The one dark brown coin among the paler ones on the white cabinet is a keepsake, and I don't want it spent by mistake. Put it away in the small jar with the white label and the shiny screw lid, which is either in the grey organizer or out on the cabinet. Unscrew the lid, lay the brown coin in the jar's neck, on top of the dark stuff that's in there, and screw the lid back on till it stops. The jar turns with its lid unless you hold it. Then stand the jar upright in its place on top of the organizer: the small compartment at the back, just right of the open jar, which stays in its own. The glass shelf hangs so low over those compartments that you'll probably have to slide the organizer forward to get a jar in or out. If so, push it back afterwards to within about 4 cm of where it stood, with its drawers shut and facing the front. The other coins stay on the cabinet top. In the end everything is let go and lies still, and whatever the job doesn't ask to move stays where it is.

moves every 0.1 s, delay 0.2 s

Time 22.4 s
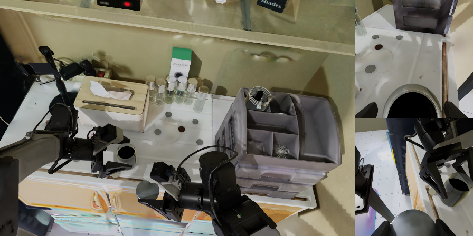C556 R500646292413544522525502597053 L488657324590540518520499402079

L520476543489456517486
L530492553488452513489
L535503556488450513483
L535505559490450513488
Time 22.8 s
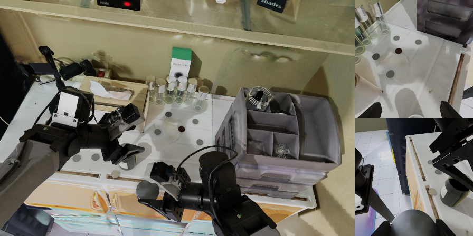C556 R500646292413544522525502597053 L499647329572560535545498411065

L536498561496453511484
L536494559499457509490
L529502552502468505493
L521510546505477501500
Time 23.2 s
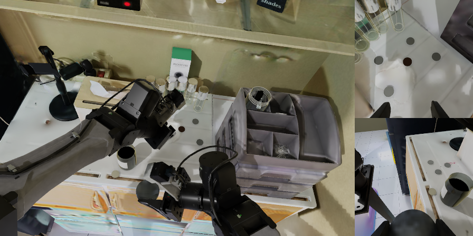C556 R500646292413544522525502597053 L516650340551573546570497428047

L505528527501486502500
L501537516498492501500
L500520514501495499500
L499506514504495498500
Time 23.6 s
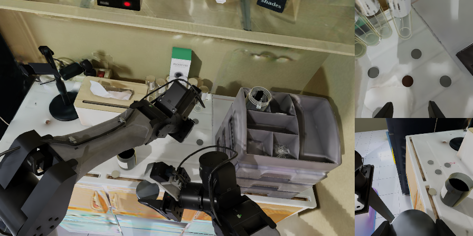C556 R500646292413544522525502597053 L525659348538579548580499440043

L499497512505496497500
L499495512505496497500
L499496512505496497500
L499496512505496497500
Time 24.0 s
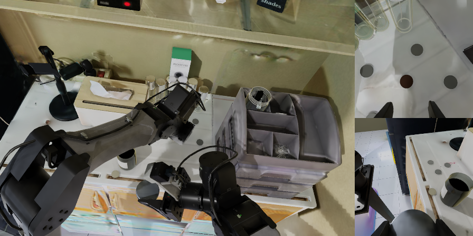C556 R500646292413544522525502597053 L525664348536581547580498441043

L499496512505496497500
L499496512506496497500
L499496512506496497500
L499496512505496498500
L498497511505496498500
L498497511505496498500
L498497511505496498500
L498497511505496498500
L496502524509492497500
L495509536512489496500
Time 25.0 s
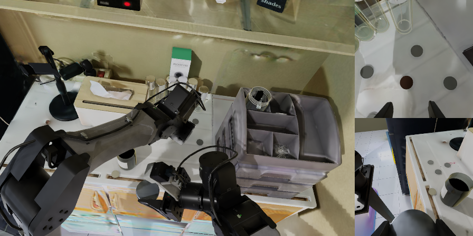C556 R500646292413544522525502597053 L525663348537580547581498441043

L497517535511490497504
L498522531508492498500
L498519521506494499500
L497516515505496499500
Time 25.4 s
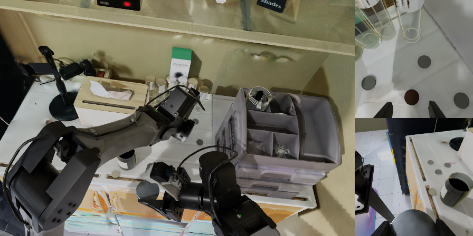C556 R500646292413544522525502597053 L526669355536576554584499445046

L495514511504496499500
L493516508503496500500
L493511508503496500500
L493506508503496500500
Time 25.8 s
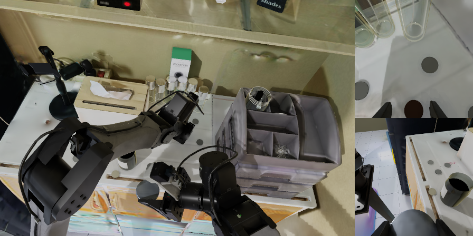C556 R500646292413544522525502597053 L527675356536576554584499446046

L493505507502497501495
L492506506502497501495
L492506506502497501492
L492506506502497501492
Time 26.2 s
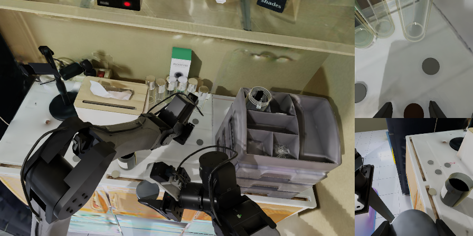C556 R500646292413544522525502597053 L527675357536575556584499446042

L492506505501497501492
L492506505501497502492
L492506505501497502492
L492506505501497501492
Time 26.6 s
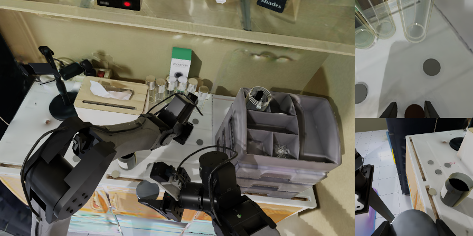C556 R500646292413544522525502597053 L527675357536574556584499446032

L493506504501497501492
L493506504501497501492
L493506504501497501492
L493506504501497501495
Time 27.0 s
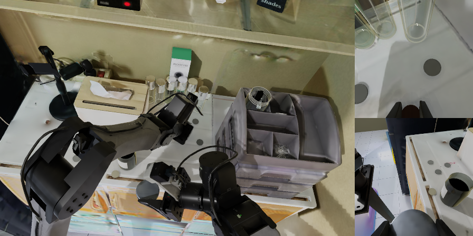C556 R500646292413544522525502597053 L527675357536574556584500446022

L493505504501497501495
L490488500499498502506
L488471496498498503500
L488453491497501503500
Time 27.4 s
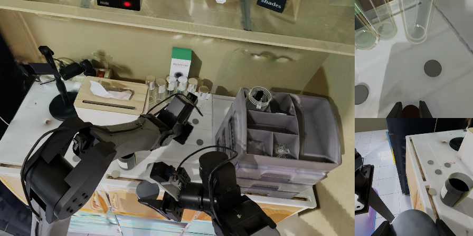C556 R500646292413544522525502597053 L527675357536573557585500447022

L489436486498505502500
L481429475500510500500
L473432463501515500500
L460445449500521501500
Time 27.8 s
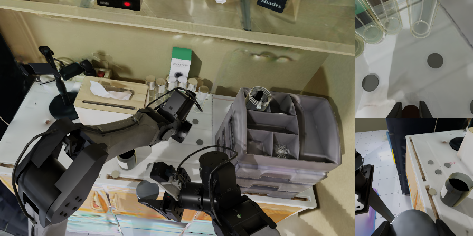C556 R500646292413544522525502597053 L523666355534577554584500446022

L451462438498525502500
L449474433496528503500
L451476433497529502500
L456480437498531501500
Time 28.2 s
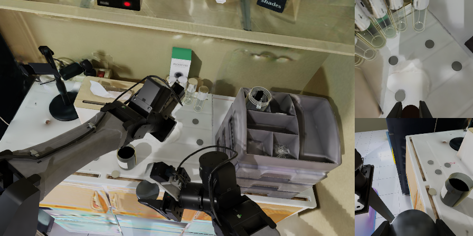C556 R500646292413544522525502597053 L510652344541576550577501436022

L458485440499532500500
L461493447498532499500
L463499450498531498500
L474498459498527498500
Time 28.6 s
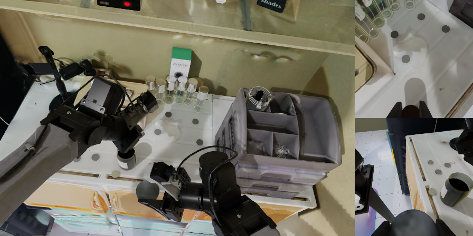C556 R500646292413544522525502597053 L490647330550577539561501421022

L484495466498522497500
L497491473499518496500
L504488479500513496500
L507487484501510496500
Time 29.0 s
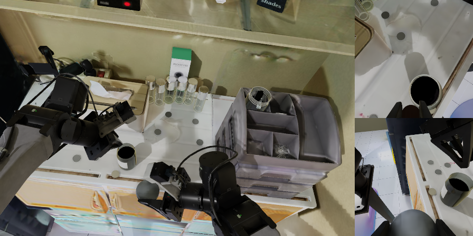C556 R500646292413544522525502597053 L480649325554579530549499413022

L508486487501508496500
L507486488501506496500
L507486489501506496500
L507486489501505496500
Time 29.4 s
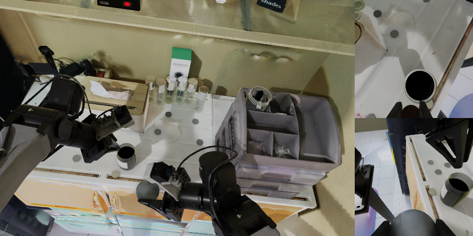C556 R500646292413544522525502597053 L480650323555579526545499411022

L507486489501505496500
L507486489500505496500
L507486489500505496500
L507486489501505496500
L507485490501505495500
L507485490501505495500
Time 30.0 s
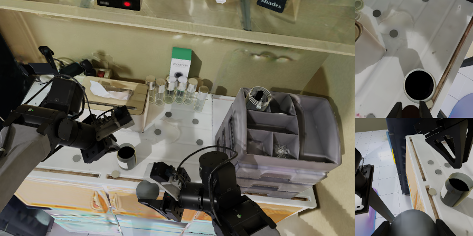C556 R500646292413544522525502597053 L480650323555579526544498410022

L507486490501505496500
L506486490501505496500
L506486490501505496500
L517486491502507493500
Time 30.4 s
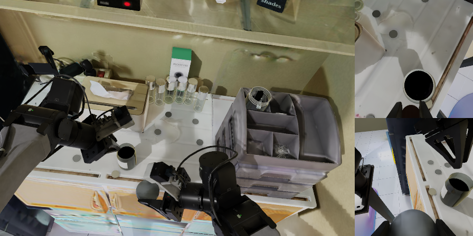C556 R500646292413544522525502597053 L480650323556579526544498410022

L528486492503508491500
L529494495503507493500
L526504498501505496500
L516504499500503497500
L510500500500501497500
L506496499
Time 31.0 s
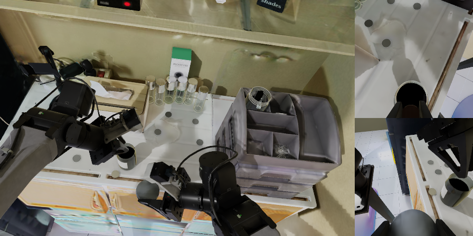C556 R500646292413544522525502597053 L486651322559577523539498408022

L505495497
L504495496
L505495495
L505495495
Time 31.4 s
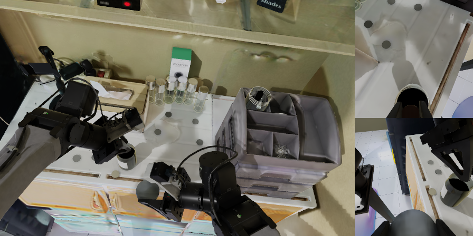C556 R500646292413544522525502597053 L487651323559577524540498409022

L504496495
L504496495
L504496495
L504495495
L504495495
L504495495
L504499496
L505503498502502498500
L504509497
L504511496501501498500
L503505498
L504498500
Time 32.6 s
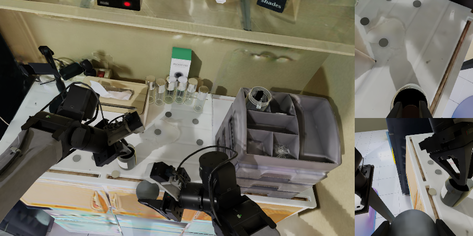C556 R500646292413544522525502597053 L487655322559577523540497408022

L504494501502501498514
L503494500501501498510
L503495499501501498505
L503495498
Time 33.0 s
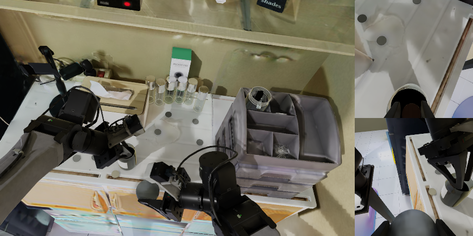C556 R500646292413544522525502597053 L487656322559577524540497408029

L503495499
L503495498
L503495498
L508475494501504495500
L512455490502507492500
R491493508503491502490 L502452487509510483517
R482486516506483504490 L490455485516512474517
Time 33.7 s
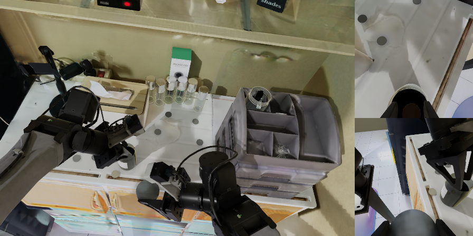C556 R500646292413544522525502597053 L487655322560577524540497408032

R474486527502474505490 L473475479519512467531
R472488534499468505490 L468490477520512464522
R480488537497467508490 L478505484519514463521
R488488534495468511490 L488512491518516463511
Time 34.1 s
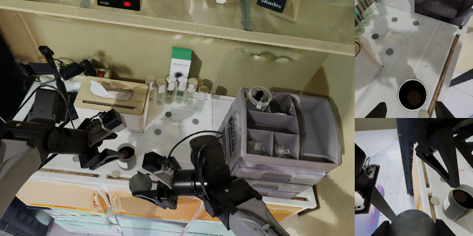C556 R494646298410544507510504599053 L480648320575560529538497408064

R497488526494473512490 L508519505516520471506
R501488520492476512490 L521520515516521478500
R504491515491482514490 L532509511513517485500
R504495515489487516490 L536502509509513489500
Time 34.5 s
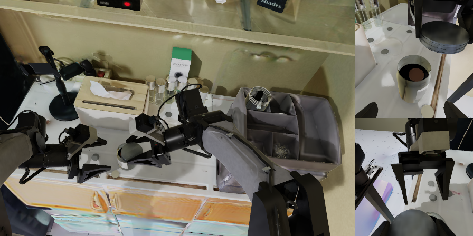C556 R488643318410537479478501597053 L475662320593531519523491403079

R505508506490492513490 L532501506506510494500
R504517502493496510490 L528508503501507496500
R504512497494499507490 L517506502499504497500
R503505498494500505490 L509502501498502497500
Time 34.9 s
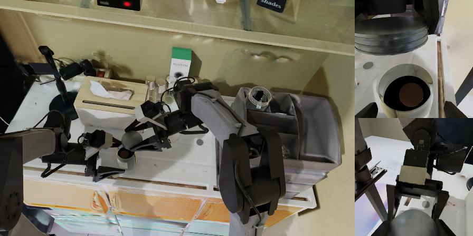C556 R488645323409528468466499594053 L485666322596527509510499400079

R504504498492501503490 L502497501498500497500
R504505498490502501490 L501497500497500497500
R504505498488502500490 L501497499496500497500
R504505498488502500490 L502497498496500497500
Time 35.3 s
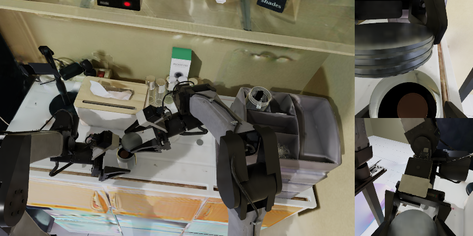C556 R488646323409525467464492593053 L488668322596527507507500400079

R504504498489502500490 L502497498497500497500
R504504498488502500490 L501497498497501497500
R504504498488502500490 L501497496497501497500
R504504498488502500490 L502497496497501497500
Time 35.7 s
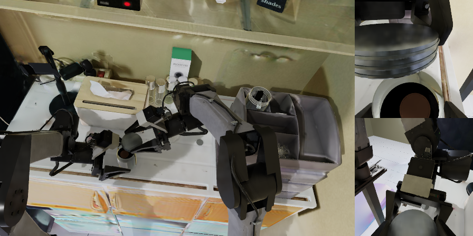C556 R488646323409525467464492593053 L488668323596527507508500400079

R504504498488502500490 L502496496497501497500
R504504498488502500490 L502496496497501497500
R504505499489502500490 L502496496497501497500
R503503499492501500490 L502496496497501497500
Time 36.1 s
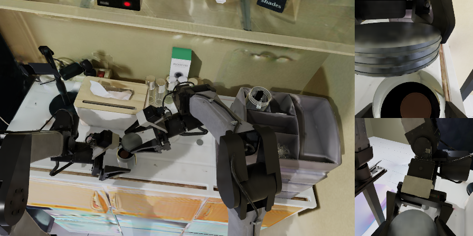C556 R488646323409524467464495593053 L488668323596527507508500400079

R502501498495501500490 L502496496497501497500
R501499498497500500490 L502496496497501497500
R501499498 L502496496497501497500
R501499498 L502496496497501497500
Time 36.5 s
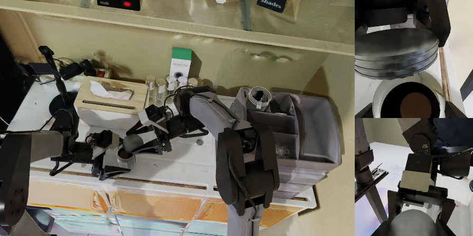C556 R489648323408522466465499594053 L488668323596527507508500400079

R501499498 L501496496497501497500
L501496497498501497500
L501497499
L501497500
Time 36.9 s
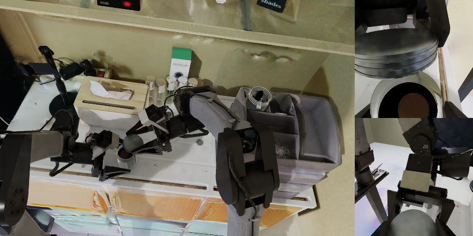C556 R489647323408522466465499594053 L488668322596526507508497400079

L501497501
L500497501
L500497501
L501497501
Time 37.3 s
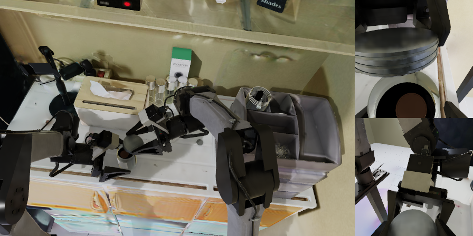C556 R489647323408521466465501594053 L488668322597525506507496400079

L501497501
L500497501
L500497501
L501497501
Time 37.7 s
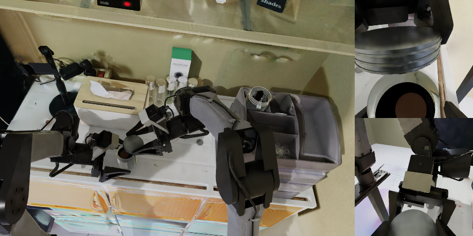C556 R489647322408521466465502594053 L488668322597525506507496400079

L500497501
L500497501
R496501499 L500497500500500500460
R493502497502500500490 L500498500500500500460
R490509497 L500498500500500500460
R490514496 L500499500500500500460
R488511496504499501490 L500499500500500500460
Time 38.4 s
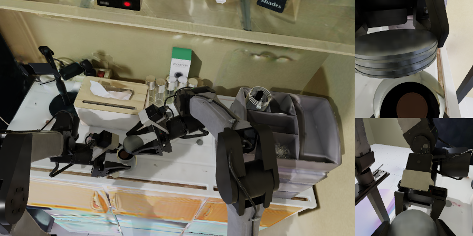C556 R489649323408521466466503594053 L488668322597525506507496400049

R486507496504499502490 L500498500500500500460
R486505496504499502490
R486504495504499502490
R486504495506499500490
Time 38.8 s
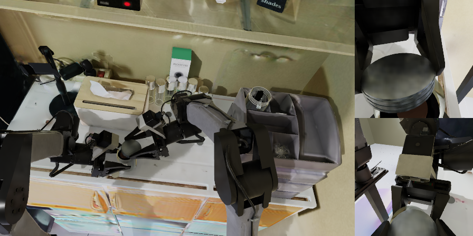C556 R487654322408520466467505594053 L488668322596526506507496400049

R486505496508499499490
R489509497512499492490
R492513500515499485490
R494512500516498480490
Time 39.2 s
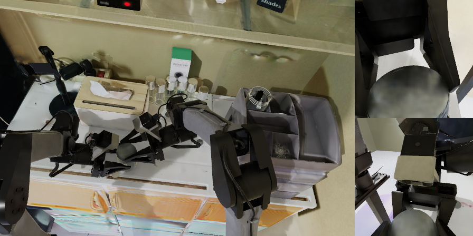C556 R484654320407516466467508594053 L488668322596525506508496400049

R495511500515498476490
R497509501515498477490
R498507502515499478490
R500503505514499486490
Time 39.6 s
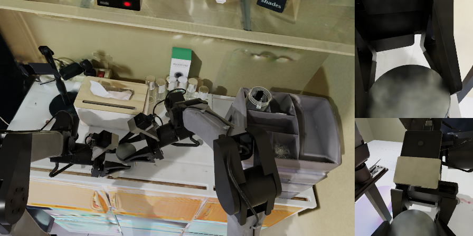C556 R484655320410528467467506594053 L488668322596526506508496400049

R501496507513500493490
R502502512511506493490
R502509516510512490490
R501507519510518491490
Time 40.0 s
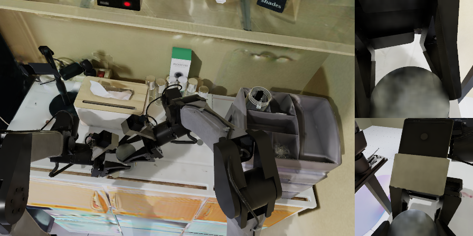C556 R484656320414538467466506594053 L488668322596526506508496400049

R500504524510524493490
R498502523510527494490
R495499522509530495490
R496497524508533496490 L498499503503497501490
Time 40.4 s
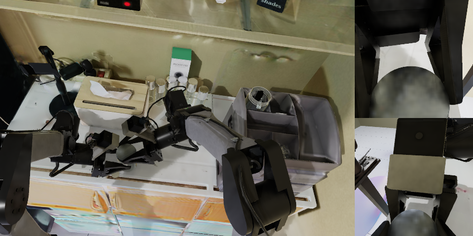C556 R484656320410540480480505598053 L488668321596526506507496400049

R498495526507536497490 L497499506505495502490
R501494526506540498490 L497498507505493502490
R503493527505544499490 L497498508505493501490
R505493526505546500490 L497498509505493501490
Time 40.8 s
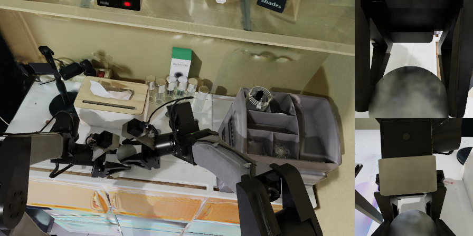C556 R484656320409541499501504600053 L488668321596527507509495401049

R508493526504548501490 L497498510506492501490
R509493525503547501490 L497498510506492501490
R511494523503546501490 L498497510506492501490
R511494521503542501490 L498497511506492502490
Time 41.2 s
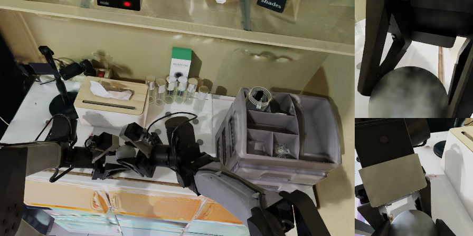C556 R483656321415543530535502594053 L488668321595527513515495401049

R512495518503539501490 L497497511507492502490
R512495515503534501490 L498497510507493502490
R513496513503531502490 L499497509508493501490
R513495511503528502490 L500497508508493501490
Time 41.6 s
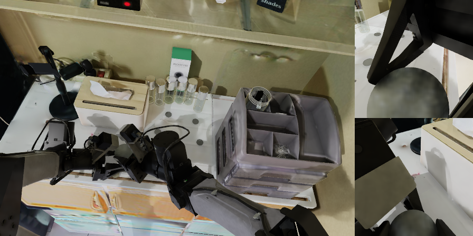C556 R483656322426544550557502582053 L487668321594528519521494402049

R512495510503526502490 L500497508508493502490
R513495510503526502490 L500497508508493502490
R514496510502526503490 L500497508508493502490
R514496509502526503490 L500496508508492502490
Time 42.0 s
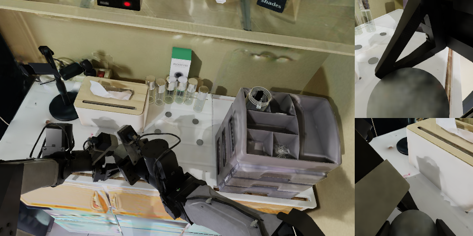C556 R482656323435545562569500572053 L487668322593527524527494404049

R514496509502526503490 L500496508508492502490
R513496509501526504490 L500497507507492503490
R511497509501527505490 L501497507505491503490
R512497510501525506490 L501497508503491503490
